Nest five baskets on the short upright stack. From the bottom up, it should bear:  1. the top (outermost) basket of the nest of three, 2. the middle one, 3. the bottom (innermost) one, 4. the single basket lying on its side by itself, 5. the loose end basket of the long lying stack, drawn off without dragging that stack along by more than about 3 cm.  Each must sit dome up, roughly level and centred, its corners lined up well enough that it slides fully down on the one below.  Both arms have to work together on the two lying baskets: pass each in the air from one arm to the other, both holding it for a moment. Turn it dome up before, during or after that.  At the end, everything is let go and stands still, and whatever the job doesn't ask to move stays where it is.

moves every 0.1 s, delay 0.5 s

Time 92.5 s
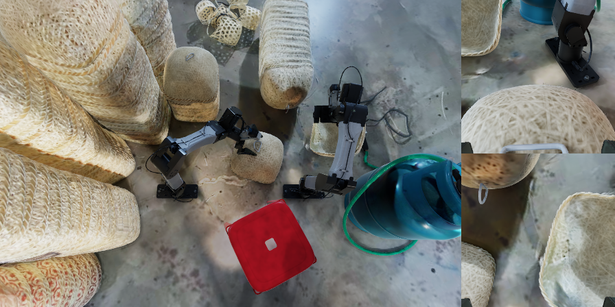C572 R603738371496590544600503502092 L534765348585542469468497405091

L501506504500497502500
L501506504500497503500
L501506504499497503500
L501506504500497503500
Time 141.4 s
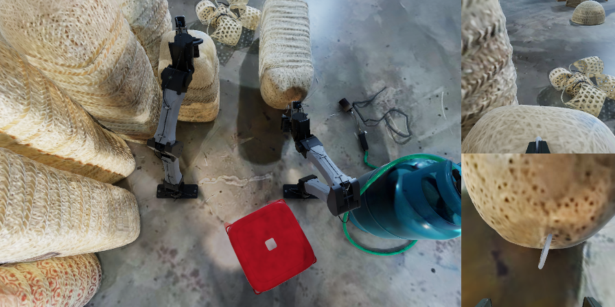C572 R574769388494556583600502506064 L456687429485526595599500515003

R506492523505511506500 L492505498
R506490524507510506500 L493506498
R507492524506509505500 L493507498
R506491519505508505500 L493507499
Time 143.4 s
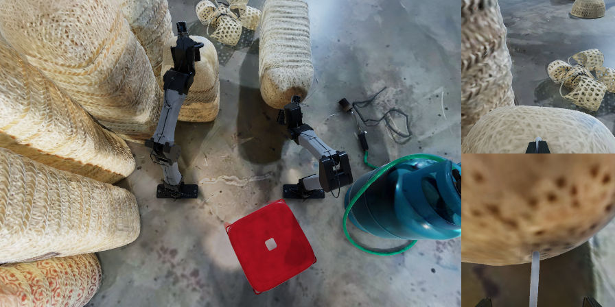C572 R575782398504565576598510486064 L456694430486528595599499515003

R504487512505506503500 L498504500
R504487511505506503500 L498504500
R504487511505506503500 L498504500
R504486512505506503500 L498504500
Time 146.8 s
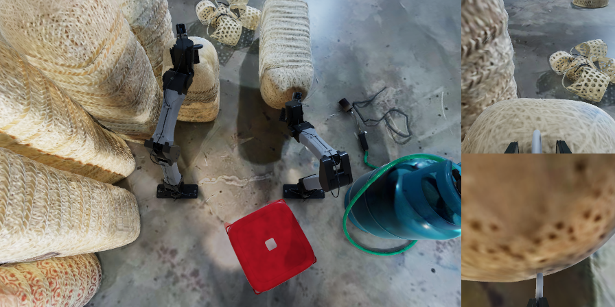C572 R576778401504563577598512485003 L455698430485533593599500515028

R501499500502503501497 L501495501
R502499501502503500497 L501496501
R502499501502503500497 L501495501
R502499501502503500497 L501495501
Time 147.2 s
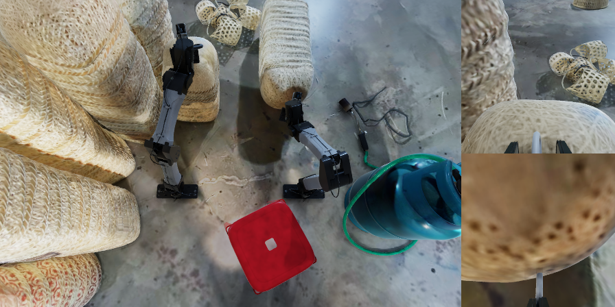C572 R576778401504564577598513484003 L455697430486532594599499516028

R502499501502503500497 L500495500
R502499501502503500497 L500495499
R502499500502503500497 L500495499
R502500500 L500495499
R503500500 L500495499
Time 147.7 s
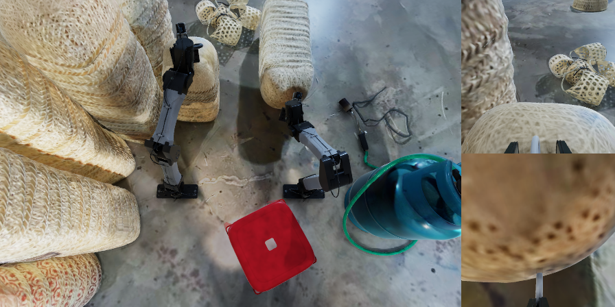C572 R576778401504563577598513484003 L455697430486532594599499516028

R503500500 L500495499
R503500500 L500495499
R502500500 L500496499
R502500500 L500496499
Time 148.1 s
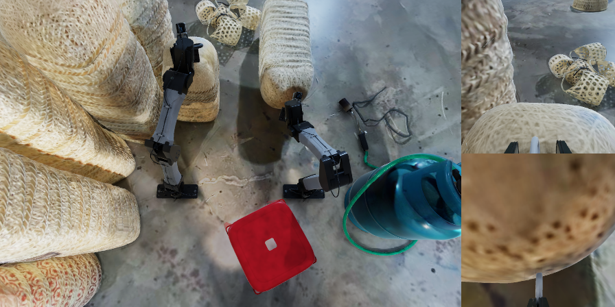C572 R575778401505563578598514483003 L455697430486532594599499516028

R502500500 L500496499
R503500500 L500496499
R502500500 L500496499
R502500500 L500496499
R502500500 L500496499
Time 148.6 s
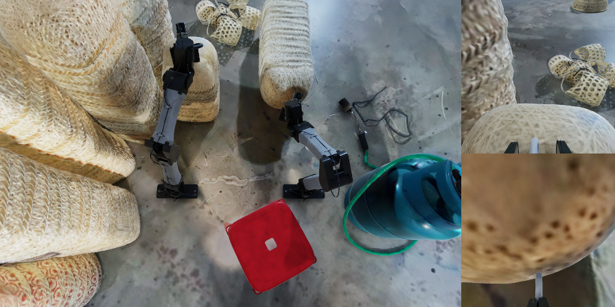C572 R575778401505563578597514482003 L455697431486531594599499515028

R502500500 L500496499
R502500500 L500496499
R502500500 L500496499
R502500500 L500496499
R502500500 L500497499
L500498499
L500498499
R502499496 L501492494501500500518
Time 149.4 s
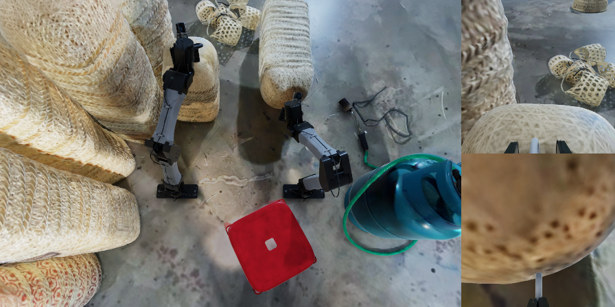C572 R575778401505562578597514482003 L455697431486531594599499515028

R502499491 L502487488500500500518
R502498489 L502483484500500500509
R502498488 L503484484
R502498489 L504489487
R502498490 L506493489
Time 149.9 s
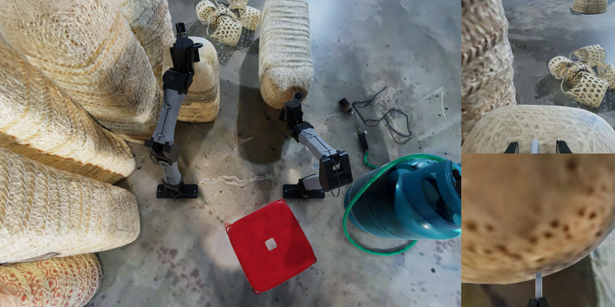C572 R575778401506562578597514482003 L455696430486531594599498515032

R501498492 L506495492
R501498493 L505497493
R501498494 L506497492
R501498494 L506495491
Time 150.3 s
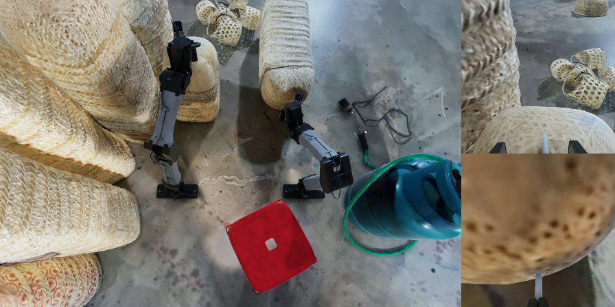C572 R576778399506562579597514481003 L453691427485530594599499516045

R501498494 L507494492
R501498494 L506499494
R501498494 L506501497
R500499495 L506505499
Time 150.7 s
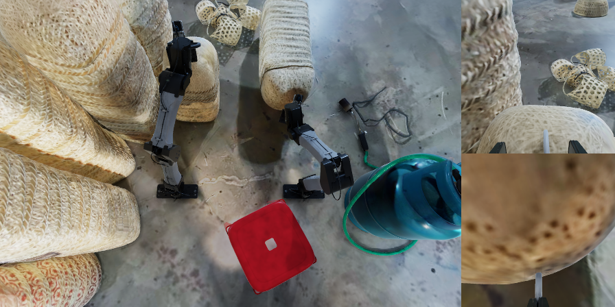C572 R576777399507561579597514481003 L454689425485530594599499517045

R499499497 L506505500
R499500498 L506505500
L506505500
L507506500
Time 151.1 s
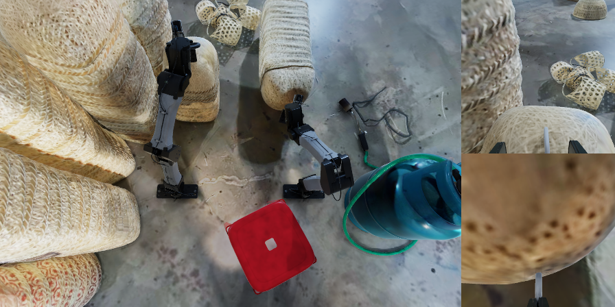C572 R576777398507562578597513481003 L454685422485529594599499516045

L507506500
L506506500
L506506500
L506506500
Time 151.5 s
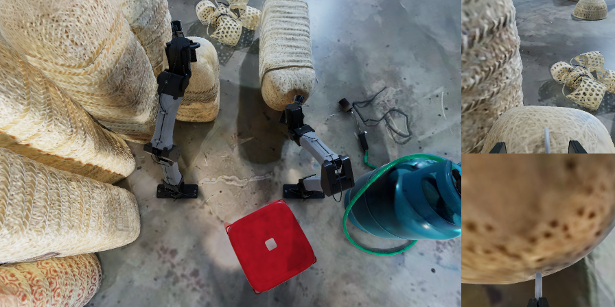C572 R577777397507562578597513481003 L454685422485529595599499516045

L506506500
L506506500
L505505501
L504505501
L504505501
L504504501
L504504500
L504504501
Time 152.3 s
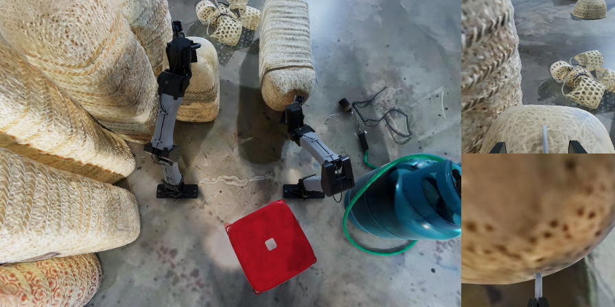C572 R577777397507562578597513481003 L454685422485529594599499516045

L504504500
L504504500
L504504500
L504504500
L504504500
L504504500
L504505500
R499501494 L504504500
R499502487 L503504501
R501502478501499500497 L503504501
R503503473502499500497 L503504501
R503500471501501499497 L510503495500502501500
R503498473499504498497 L516502489501503502500
R502492481496507497497 L526503479501506504500
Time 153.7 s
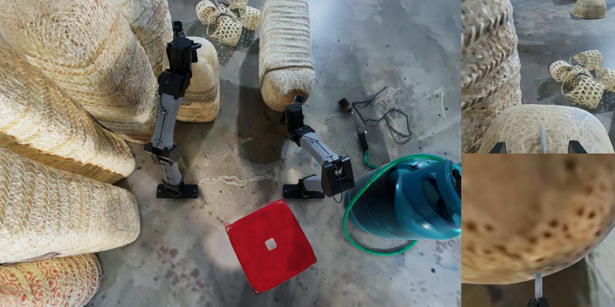C572 R576777396506562578597514481003 L455686422485529594599499516045

R501488488493509497497 L528498469503507506500
R501484499497508499497 L517492472504505505500
R500483501497507499497 L515493470505505507500
R499483499495507499497 L519498470505507508500
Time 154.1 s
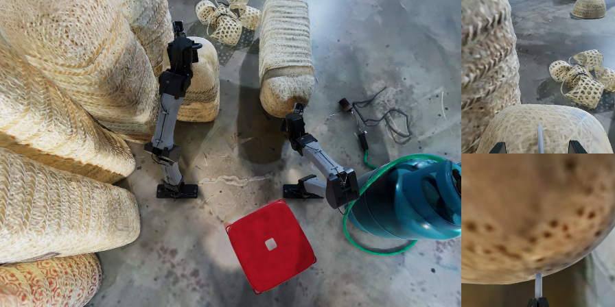C572 R575777386503561579598515484003 L456687422486530594599499515045

R497479499496506499497 L524503469504508510500
R497478497495506500497 L525504467505510512500
R497476494494506500497 L524504466507511514500
R496478497496505501497 L518505470506510514500
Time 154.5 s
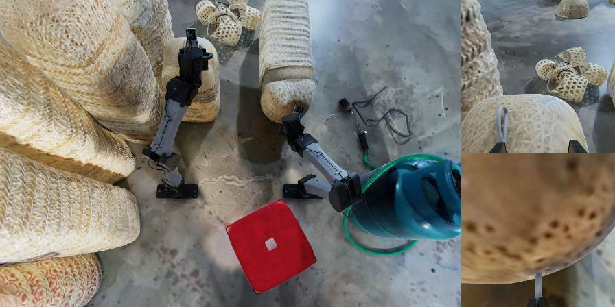C572 R575775380508568573597511479003 L466687416492526596600501508045

R495475494495505502497 L517507469507511516500
R495475488491504502497 L520510468509512517500
R493479494494503502497 L516511474506510515500
R488477491494502506497 L515512474506510515500
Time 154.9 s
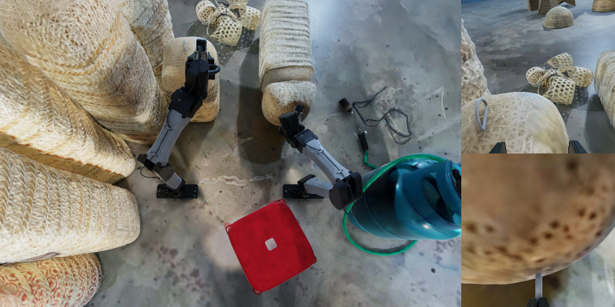C572 R574771375512575565597507475003 L475687407501519598600508498045

R487477481490500507497 L517513472509511515500
R487479485492500507497 L516513474507510514500
R480477487494499512497 L515514473508511515500
R476477484492498514497 L517515472509512515500
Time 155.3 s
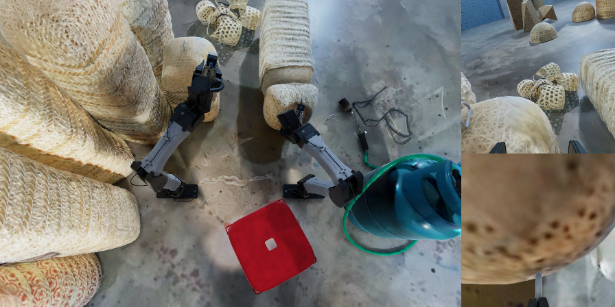C572 R574764369514581556596503471003 L483688398512510599597520486045

R476478486493498514497 L517516474508511514500
R471476491494497517497 L520518471510513515500
R468475492494497520497 L521520467512514516500
R473480496496497516497 L517519473509512515500
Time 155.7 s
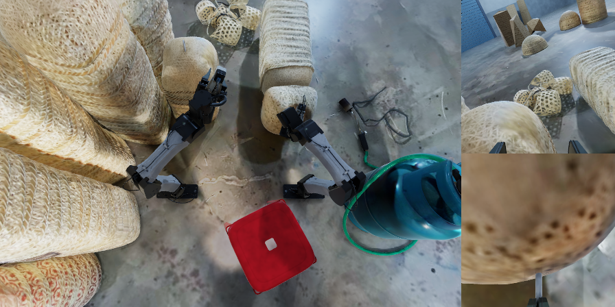C572 R571758363509587548596506471003 L488690390520504598593532480045

R471480498497498517497 L518519471510512515500
R469478500497498519497 L520520468512514514500
R474480502497498516497 L517520472510512513500
R472477505498498518497 L517522471511512514500
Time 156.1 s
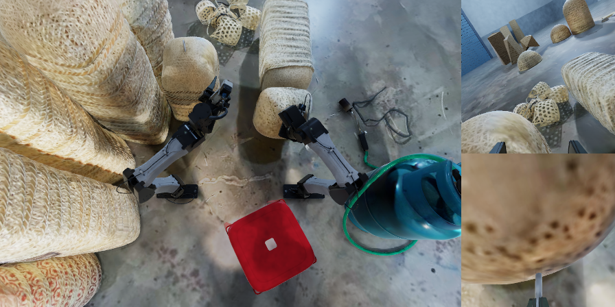C572 R565750357494591542594518473003 L493694382530496595586544475045

R469474508499498520497 L519523467513513514500
R473477508499499517497 L516522471511512513500
R473474508499499519497 L515522471512512513500
R470470511499499521497 L515523469513512513500
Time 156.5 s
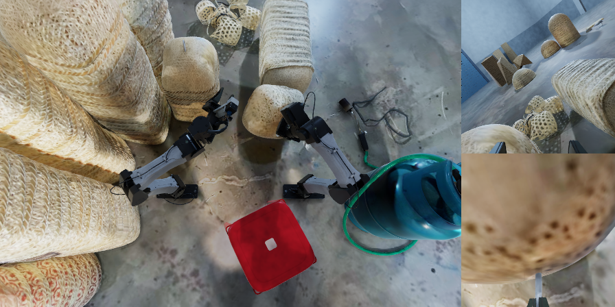C572 R557744356477589539590535474003 L499698374542490590578556471045

R475475510499499517497 L513520473510510511500
R474473510498499518497 L513520475510510511500
R473471511498499519497 L511519475510509509500
R477474511499499516497 L509517478509508508500
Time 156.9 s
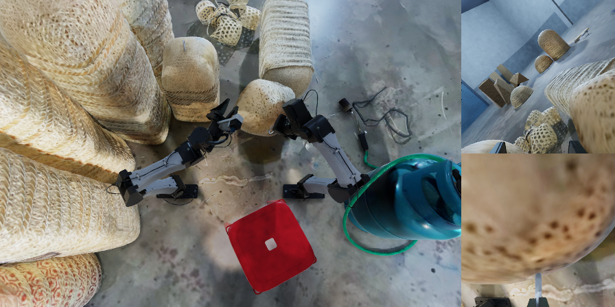C572 R549738356461584539583550475003 L503704365552485584568567470045

R480476509498499515497 L508516480508508508500
R482476510499499514497 L507515482507507507500
R482476511499499514497 L506514482507507506500
R485479509499498512497 L505513485506506505500
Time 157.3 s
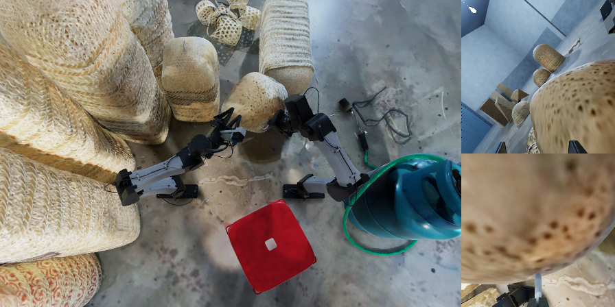C572 R541731358446575538572565476003 L507708358561482577560575471045

R487482508499498510497 L504511487505505504500
R489483509500499509497 L503510488504505504500
R490484509500499508497 L503509489503505503500
R493487508500499506497 L502509491503504503500
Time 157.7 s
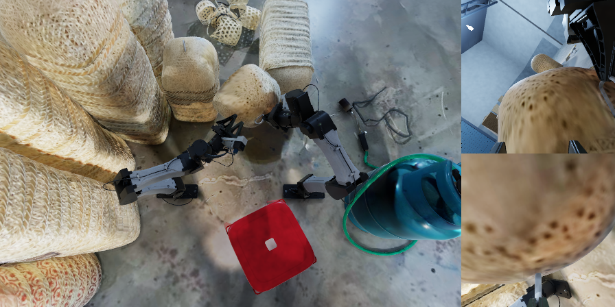C572 R534724360435566537562575476003 L509712353566480573554580473045

R493488508500499505497 L502508492502504502500
R492488509501499505497 L501508493502504502500
R492486510501499506497 L501507493502504502500
R493488509501499505497 L501507493501503502500
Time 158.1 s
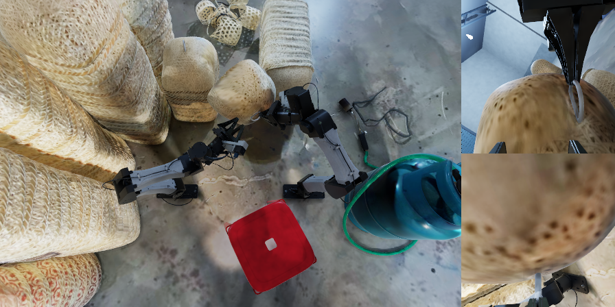C572 R531720361428560536554580475003 L510713351568479570551582475045

R495490508501500504497 L501506494501503502500
R497492508501500503497 L500506494501503502500
R497493508 L500506494501503501500
R497494508 L500506495501503501500
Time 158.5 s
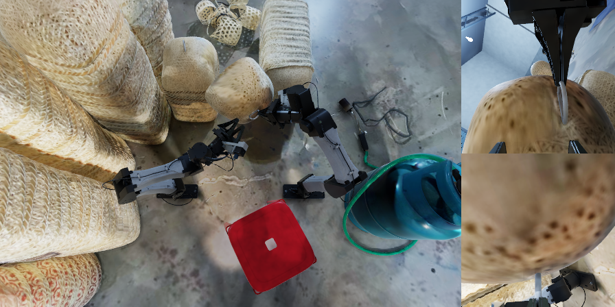C572 R529718361426557535551582475003 L511713351569479569550583475045

R498494508 L500507495501503502500
R498494508 L500507495501503502500
R498494508 L500507495501503502500
R498495508 L500507495501503502500
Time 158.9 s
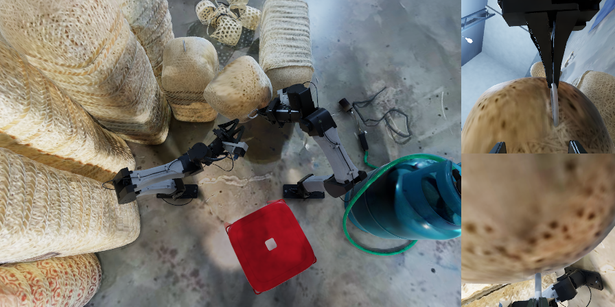C572 R528716361424555535549583474003 L511713350569479569550583475045

R498494508 L500507495501503502500
R498494508 L501506496
R498494508 L501507496
R498494508 L501507497
R498494508 L501507497
R498496506 L501507497
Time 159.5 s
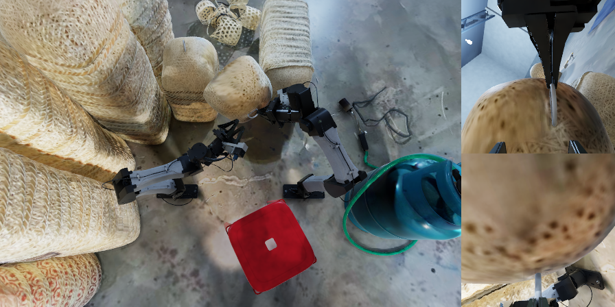C572 R528716361424555534549583474003 L511713350570479568550583475045

R499498503 L500507498
R499498502 L501507498
R499498502 L501507497
R500499502 L501507497
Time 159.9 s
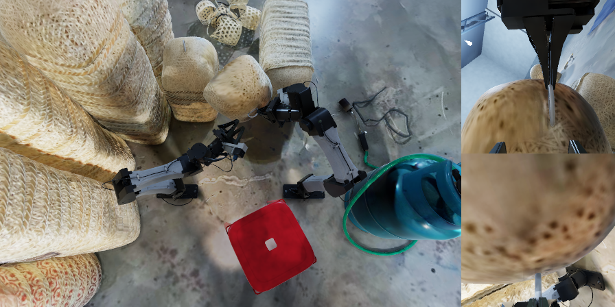C572 R528716362424555535548584474003 L511713350570479568549583475045

L500507498
L500507498
L501507497
L501506497
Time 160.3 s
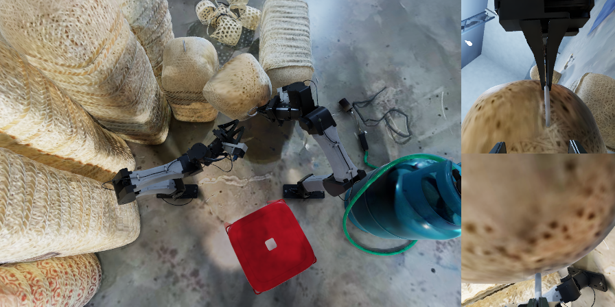C572 R528715363423554535547584474003 L511713349570479568549583475045

L500506498
L500506498
L500506497
L507505505
L514503513500501501500
L519500518
L518493519500501499500
L511487512500501496500
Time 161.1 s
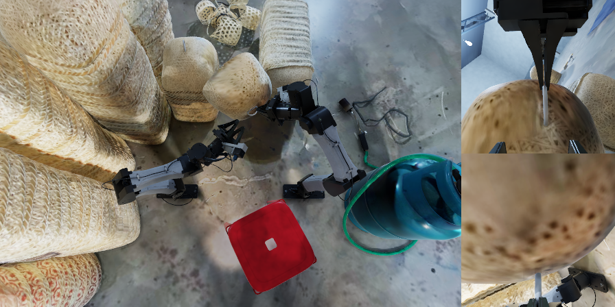C572 R528715363423553535547584475003 L511713349570479568549583475045

L509484509500502495500
L508487509500502496500
L508488511500501497500
L507489509500501497500
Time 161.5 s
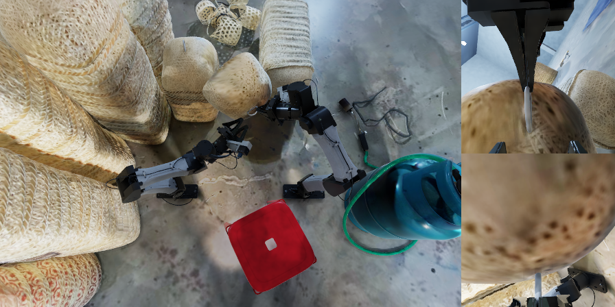C572 R528715363423553535548584475003 L516717354571483568546585474045

L506489508500501497500
L506489507500502496500
L504489506501502496500
L504489506501501497500
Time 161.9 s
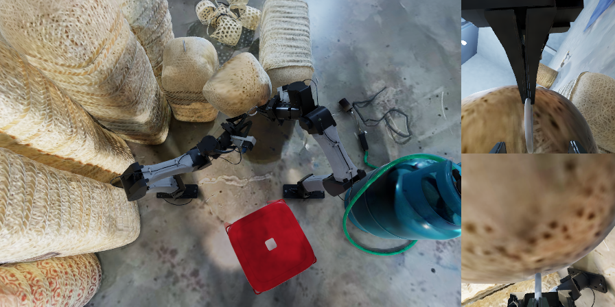C572 R528715363423553535548584475003 L519716357571482568547585474045

L504489506500501497500
L504490505500501497500
L502491503500501497500
L501492502
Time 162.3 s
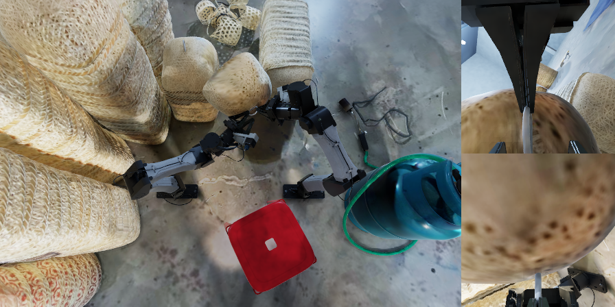C572 R528715363423553535548584475003 L521715360571482568547584474045

L500491502500501497500
L500491502500501497500
L500492502500501497500
L500492502
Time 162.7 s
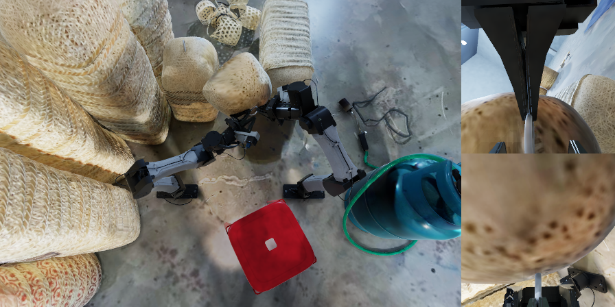C572 R528715363423553535548584475003 L522714361571482568547584474045

L500492502
L500492502
L500492502
L500492502
L500492502
L500493501
L500496500
L500498500
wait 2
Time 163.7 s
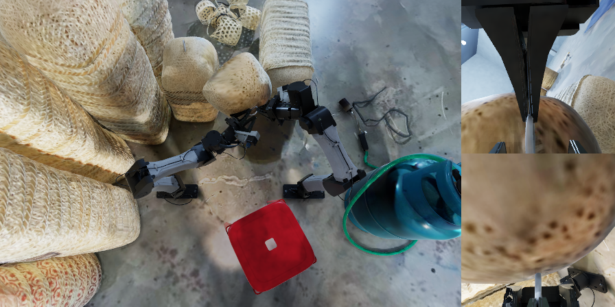C572 R528715363423553535548584475003 L522714361571482568547584473045

hold
L500499501500500500460
L500499500500500500460
L500499500500500500477
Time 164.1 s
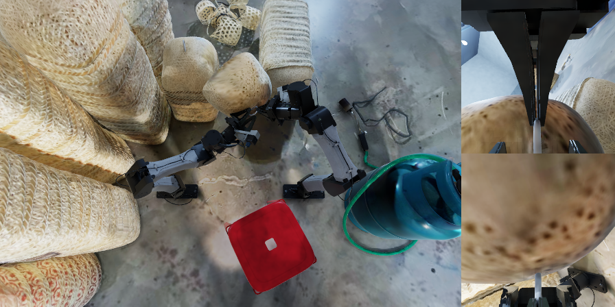C572 R528715363423553535548584475003 L522713361571480568549583473045

hold
hold
hold
hold
hold
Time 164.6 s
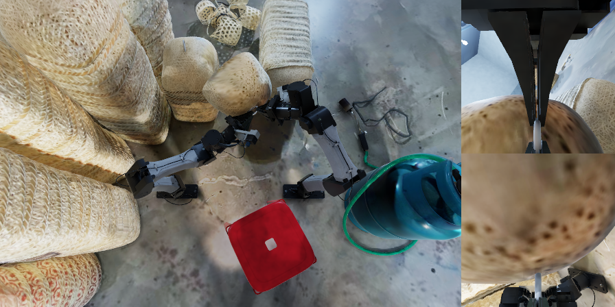C572 R528715363423553535547585476003 L522713361571480568549583473004

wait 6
R500500499500500500525
R500500499500500500525
R500500500500500500516
hold
hold
hold
R506496496500500500524
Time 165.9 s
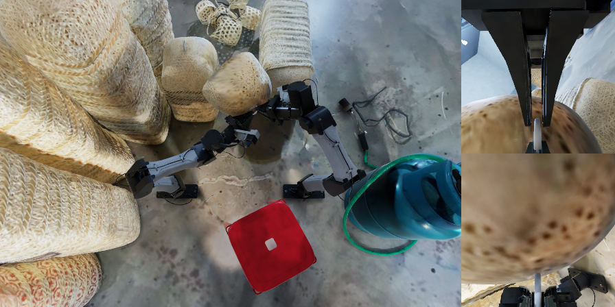C572 R528715363423553535547585476019 L522712361571480568549583473003

R513491493500500500524
R523482488501500500511
R528471484504499501500
R530466482505498502500
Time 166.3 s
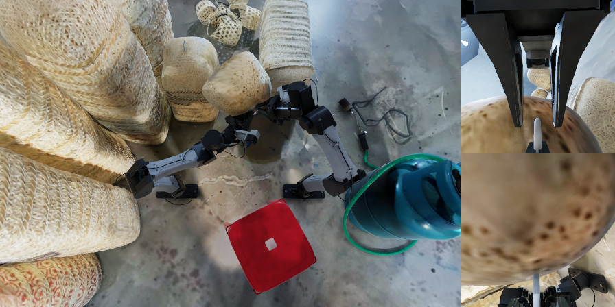C572 R528715363423553535547585476027 L522712361571480568548583474003

R529466481506497503500
R524470482506496503500 L502496498500501498497
R519474483505495503500 L504491496500502498497
R513479486505495502500 L508483493500504496498
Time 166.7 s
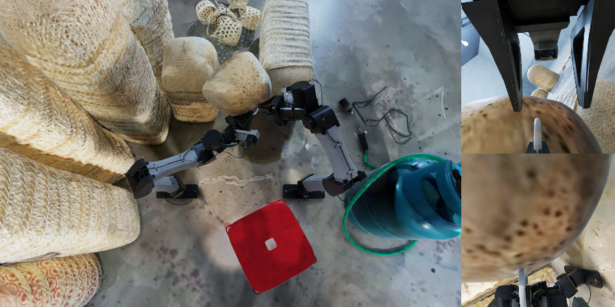C572 R533714362425557535549582471050 L522712361571480568548583474003

R509483490504495502500 L510475491500505494497
R504490494503496501500 L513469487499506493497
R501493496503496501500 L515466485499507493497
R499495497502497501500 L511460487498507491498
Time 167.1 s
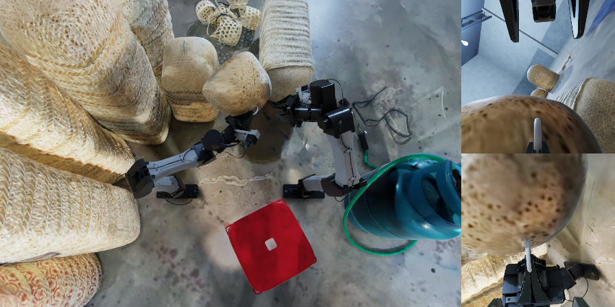C572 R543706358426556536548583470050 L522712361571480568549583473003

R499496497502498501500 L507458490498507491498
R499496497 L505465491498506492498
R500497497 L501466494497505492498
R500497497 L499466498496504492498
